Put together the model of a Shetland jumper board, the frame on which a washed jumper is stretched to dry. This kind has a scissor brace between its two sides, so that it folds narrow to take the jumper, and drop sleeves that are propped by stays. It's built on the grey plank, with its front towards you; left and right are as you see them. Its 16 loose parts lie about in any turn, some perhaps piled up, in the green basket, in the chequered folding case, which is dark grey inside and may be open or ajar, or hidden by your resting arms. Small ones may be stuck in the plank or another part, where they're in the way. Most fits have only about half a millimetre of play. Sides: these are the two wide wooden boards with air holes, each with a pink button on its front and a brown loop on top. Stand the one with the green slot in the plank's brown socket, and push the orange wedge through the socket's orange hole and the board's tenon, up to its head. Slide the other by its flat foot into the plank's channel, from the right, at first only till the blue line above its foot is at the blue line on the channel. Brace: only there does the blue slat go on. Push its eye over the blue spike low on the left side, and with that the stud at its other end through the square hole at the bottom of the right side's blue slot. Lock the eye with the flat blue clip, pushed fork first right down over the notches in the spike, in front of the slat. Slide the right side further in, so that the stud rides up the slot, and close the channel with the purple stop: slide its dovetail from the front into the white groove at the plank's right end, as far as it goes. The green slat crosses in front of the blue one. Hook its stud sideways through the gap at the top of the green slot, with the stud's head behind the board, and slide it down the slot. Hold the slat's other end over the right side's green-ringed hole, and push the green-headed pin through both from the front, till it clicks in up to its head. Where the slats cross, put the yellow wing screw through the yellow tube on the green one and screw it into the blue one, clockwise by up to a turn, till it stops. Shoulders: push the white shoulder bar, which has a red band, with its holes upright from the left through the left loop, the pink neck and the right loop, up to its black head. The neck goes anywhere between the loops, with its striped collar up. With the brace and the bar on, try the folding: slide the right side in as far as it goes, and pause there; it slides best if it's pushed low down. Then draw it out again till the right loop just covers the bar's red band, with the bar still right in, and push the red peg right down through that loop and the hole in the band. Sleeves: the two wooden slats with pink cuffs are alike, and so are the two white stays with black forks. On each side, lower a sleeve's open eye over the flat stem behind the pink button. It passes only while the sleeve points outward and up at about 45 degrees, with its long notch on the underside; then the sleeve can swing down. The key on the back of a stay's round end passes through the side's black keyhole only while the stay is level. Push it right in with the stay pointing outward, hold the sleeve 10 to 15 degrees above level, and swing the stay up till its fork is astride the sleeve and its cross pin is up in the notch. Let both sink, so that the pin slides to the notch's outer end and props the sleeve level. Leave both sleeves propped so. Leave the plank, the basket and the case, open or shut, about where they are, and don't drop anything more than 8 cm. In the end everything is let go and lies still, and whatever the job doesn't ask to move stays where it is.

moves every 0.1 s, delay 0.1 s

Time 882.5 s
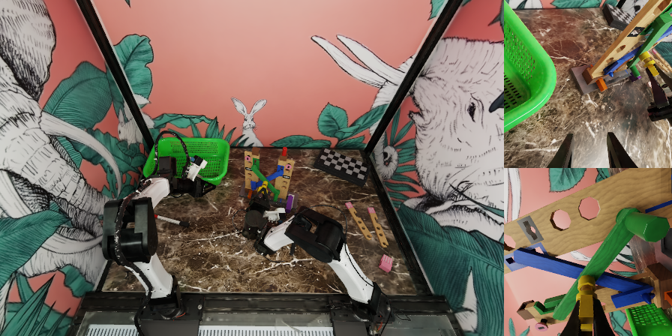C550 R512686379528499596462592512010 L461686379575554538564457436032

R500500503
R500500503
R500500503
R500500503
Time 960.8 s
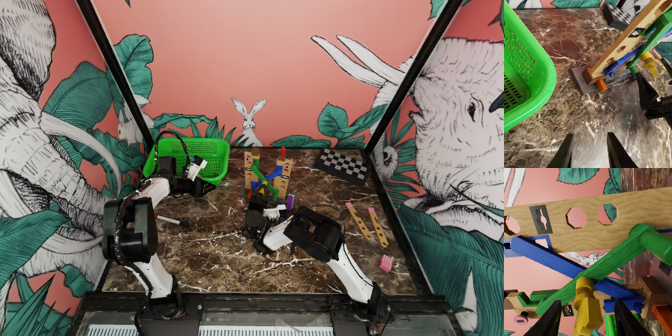C550 R512687380529499596496600503051 L461686379575554538564456436032

R498497500478502422500
R498496500478502421500
R498496500478502421500
R498496499478502420500
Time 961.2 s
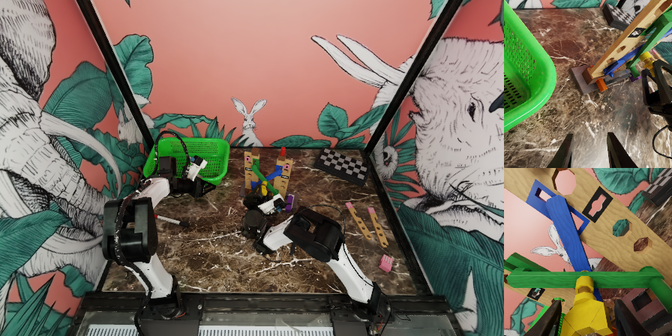C550 R512687380530498596562576482051 L461686379575554538564456436032

R498496499478501420500
R497496499478501421500
R497496499478501421500
R496494499479501421500
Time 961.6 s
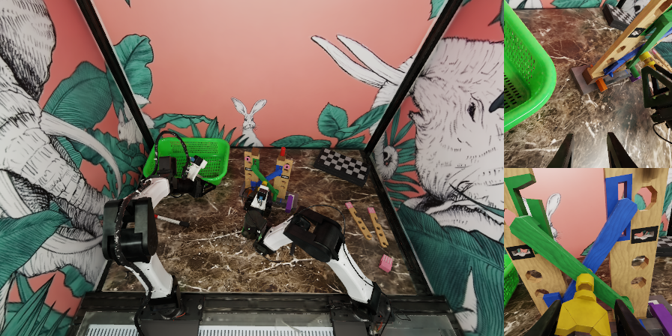C550 R512688380530497595595507471051 L461686379575554538564456436032

R496494499479501422500
R496494498479501422500
R496493498479501422500
R496493498485500444500
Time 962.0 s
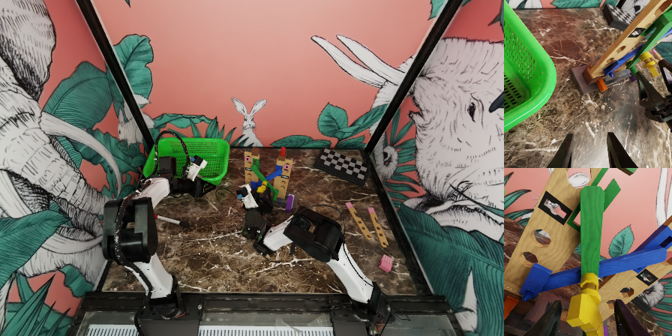C550 R513688380529497596571434476051 L461686379575554538564456436032

R496493498491499466500
R496492499497499484494
R496491499499499493494
R496490499501499498488
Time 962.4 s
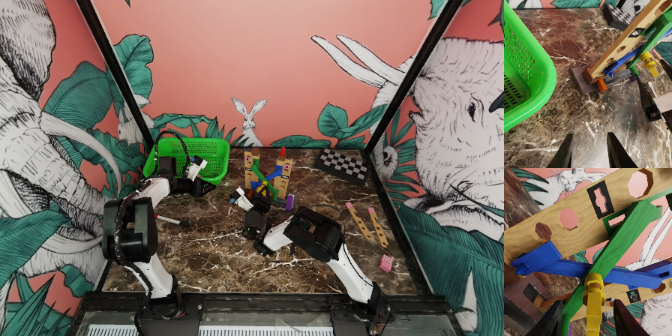C550 R513688379528497596540409485047 L461686379575554538564456436032

R496490499502498501488
R496490499502498503488
R496491499502499504488
R496492499502499504488
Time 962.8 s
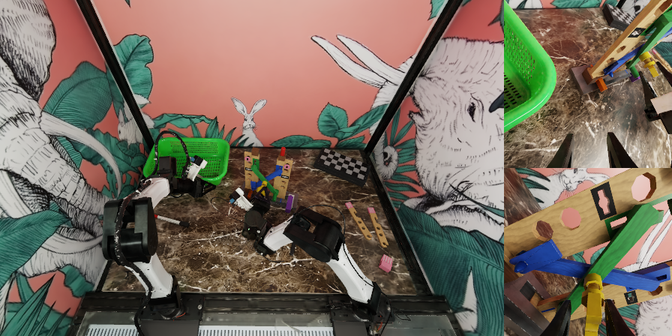C550 R513687379528497596537408486027 L461686379575554538564456436032

R497494499502499503488
R496496500501499502488
R496498500501498501490
R496500500500498500491
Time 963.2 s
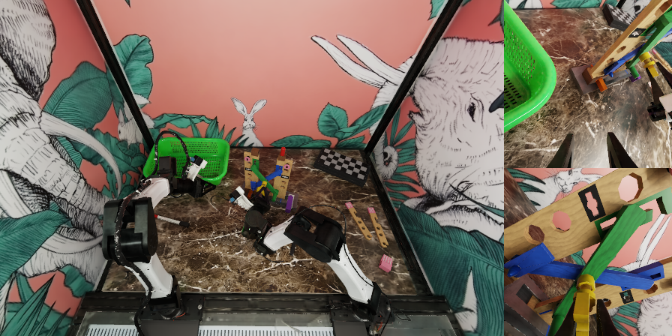C550 R513686379529496596540410484016 L461686379575554538564456436032

R496500500500498500494
R498500501500499500494
R499500501500499500495
R499500501500499500495
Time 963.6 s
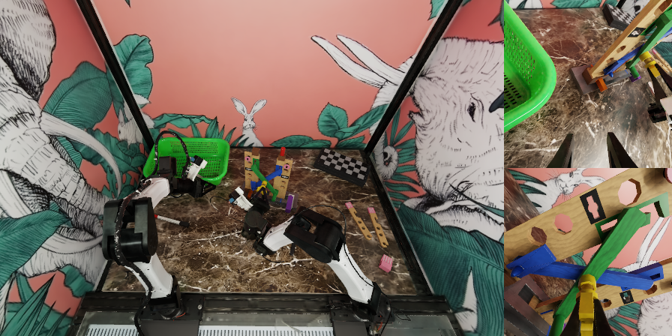C550 R512686379528496596540409484010 L461686379575554538564456436032

R499500502506499521504
R499500503512498543500
R499500503516497561500
R500500503519497570500
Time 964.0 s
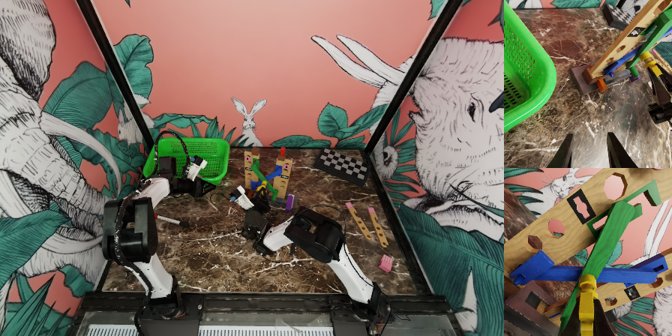C550 R512686379528496596564426478010 L461686379575554538564456436032

R500500503520497575500
R500500503521497577500
R501500503521497578500
R501499503522497578500
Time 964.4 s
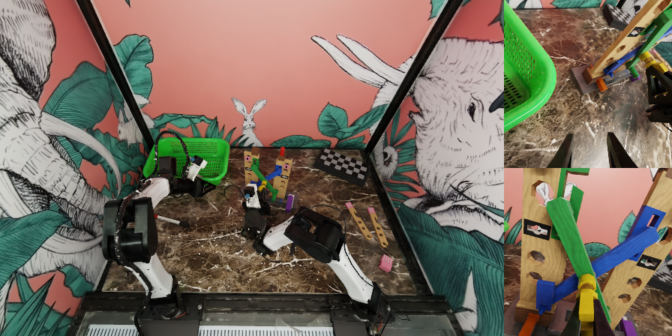C550 R512686379529497596594482471010 L461686379575554538564456436032

R501499504522497579500
R501499504522497579500
R502499504522498580500
R502500504522498580500
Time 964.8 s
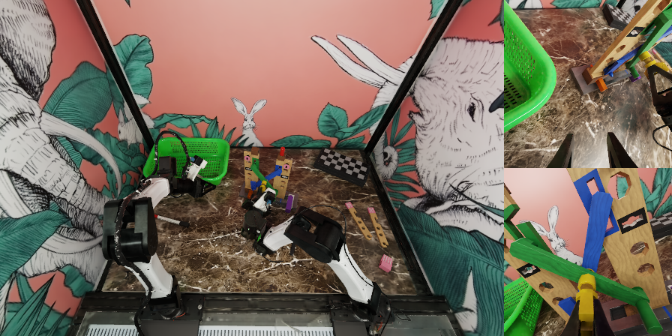C550 R511686379528498596574564479010 L461686379575554538564456436032

R502500504522498580500
R503500504521498579500
R503500504521498579500
R503500504521498579500
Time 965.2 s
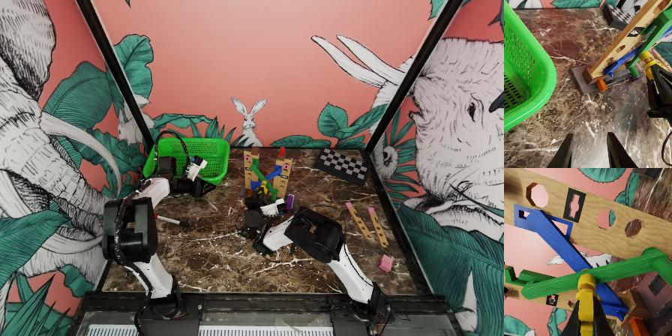C550 R511686379528499596517598496010 L461686379575554538564456436032

R503500504515498556500
R503501504509499534500
R503501504504500516500
R503501504502500507500
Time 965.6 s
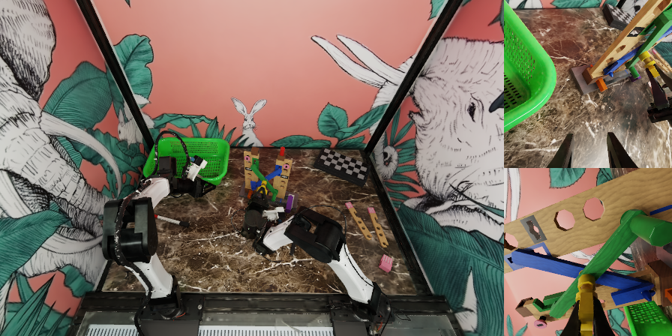C550 R511686379527499596464593511010 L461686379575554538564456436032

R503501504
R503501504
R502501503
R501501502
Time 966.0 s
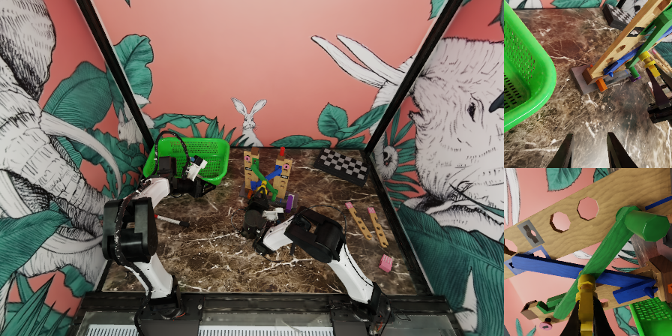C550 R511686379527499596459590512010 L461686379575554538564456436032

R501501502
R501501502
R500501502
R500501502
R500501502
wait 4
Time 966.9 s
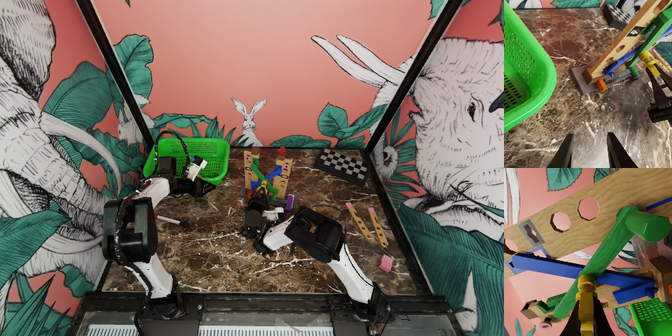C550 R511686380527499596460591512010 L461686379575554538564456436032

hold
R500500501
hold
R499500500500500500540
R499500500500500500540
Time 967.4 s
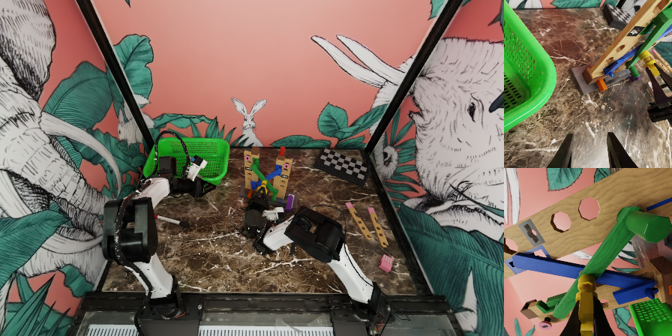C550 R510685380526499597460591512017 L461686379575554538564456436032

R502501498499502501526
R504504494499503500500
R504504493499503500500
R506502494499504501500
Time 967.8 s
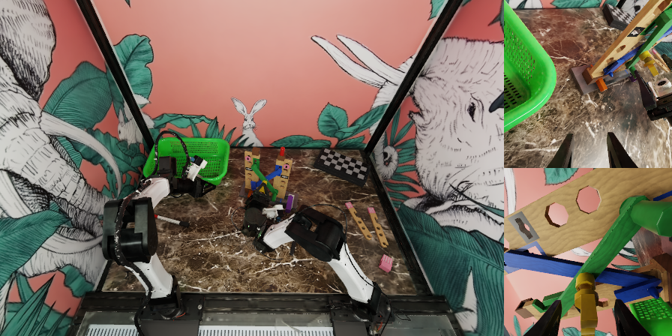C550 R510685382524498597460591511051 L461686379575554538564456436032

R505502495499503501500
R504502495
R502501496494502479500
R500499496489502457500
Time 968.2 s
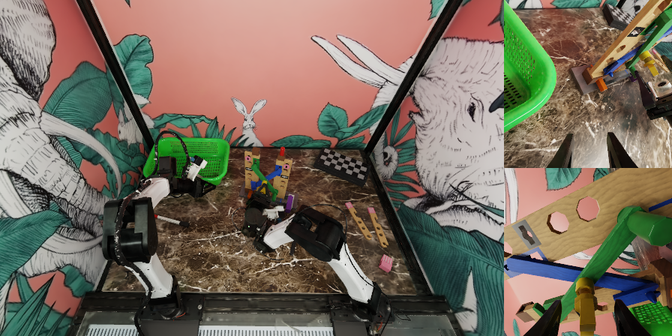C550 R511686381527499596463592511051 L461686379575554538564456436032

R498498497484502439500
R498498498481502429500
R498499499480502425500
R498499499479502422500
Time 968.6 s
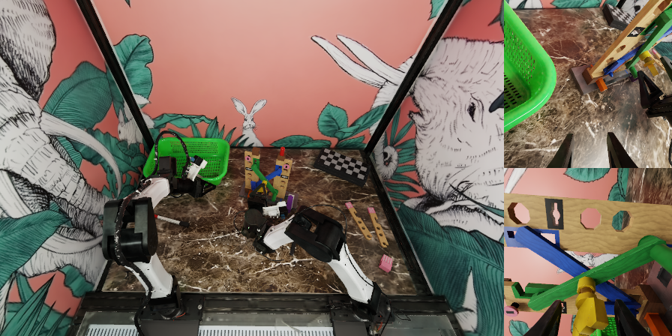C550 R511686380529499596522597495051 L461686379575554538564456436032

R497500499478501421500
R497500498478501420500
R497500498478501420500
R497500498478502420500
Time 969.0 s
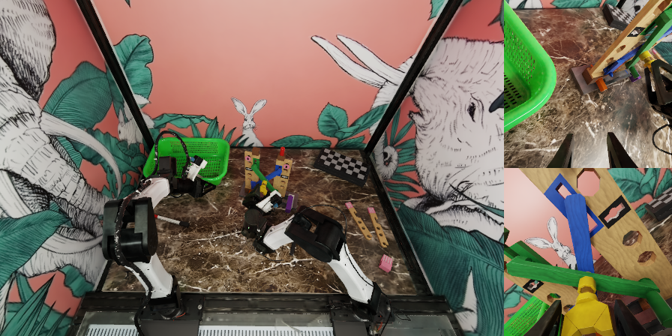C550 R512686380529498596575562478051 L461686379575554538564456436032

R498500498478502420500
R497499498479502420500
R497499499479502420500
R497500499479502421500
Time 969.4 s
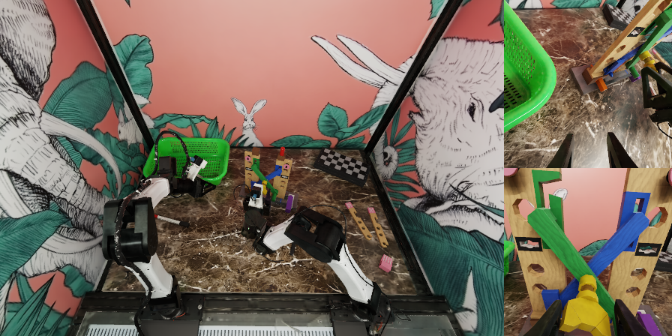C550 R512686379529497596595487471051 L461686379575554538564456436032

R497501499479502421500
R497501498479502422500
R497501499485501444500
R498501499491500465500
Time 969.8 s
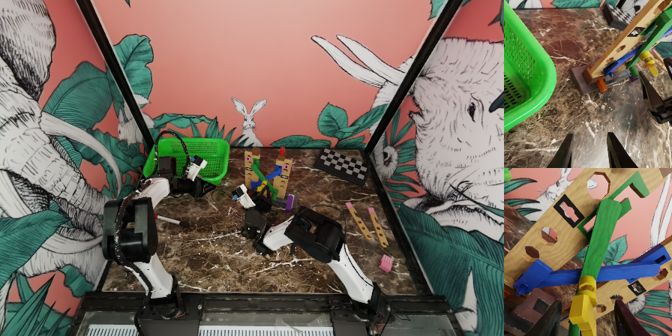C550 R512686379528496596558421480051 L461686379575554538564456436032

R498501499496500483494
R498501500498499492494
R498501500500499497488
R498501500500499499488
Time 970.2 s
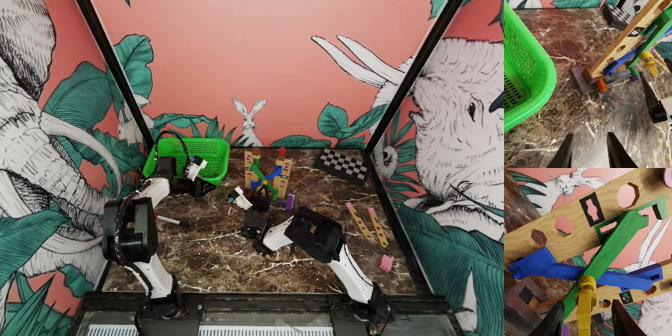C550 R512686379528496596539409485041 L461686379575554538564456436032

R499501500501499500488
R499501499501499501488
R499502499501499501488
R499503500500499501488
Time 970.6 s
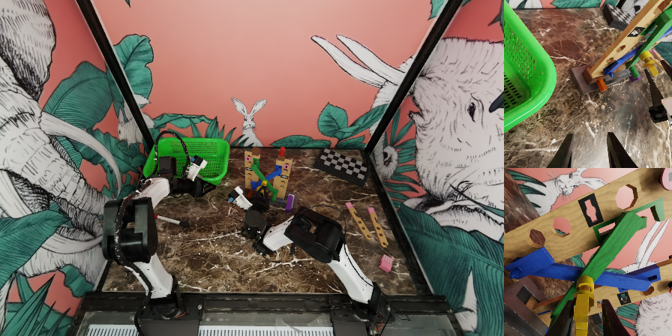C550 R512685379528495596539409484025 L461686379575554538564456436032

R499504500500499500488
R499504500499499500490
R499503500500500500492
R499502501500500500494
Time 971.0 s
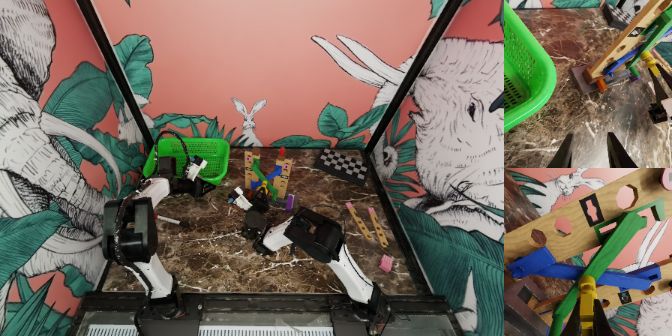C550 R512685379527495596539409484010 L461686379575554538564456436032

R499501501500500500495
R500501501500500500495
R500501502505499521504
R500501502511499543500
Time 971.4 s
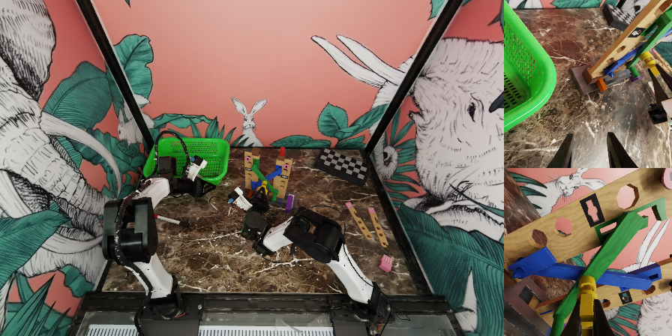C550 R511686379527495596543411483010 L461686379575554538564456436032

R500501503516498561500
R500501503518498570500
R500501503519497574500
R500501503520497576500
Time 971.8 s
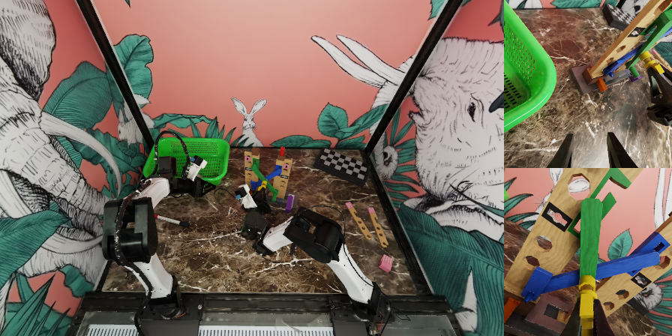C550 R511686379528495596581448474010 L461686379575554538564456436032

R500501504520497576500
R500501504520497576500
R500501504520497576500
R500501505520496577500
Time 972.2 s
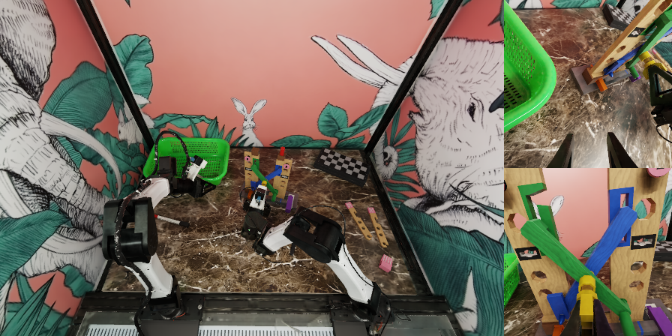C550 R511686379529496596593523472010 L461686379575554538564456436032

R500501505521496577500
R499501505521496576500
R498501505521496576500
R499501505521496576500
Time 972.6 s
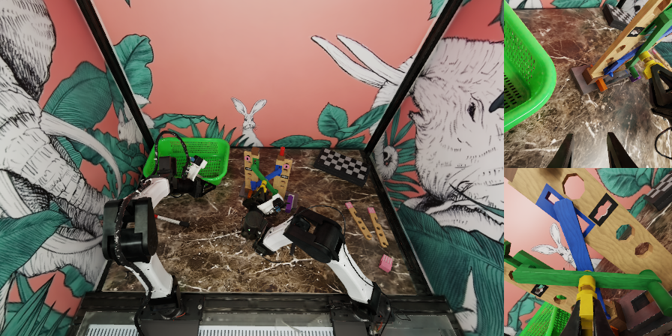C550 R511686379529497596551585487010 L461686379575554538564456436032

R498501505521496577500
R498500505521496577500
R498500505515496555500
R498500505509497533500
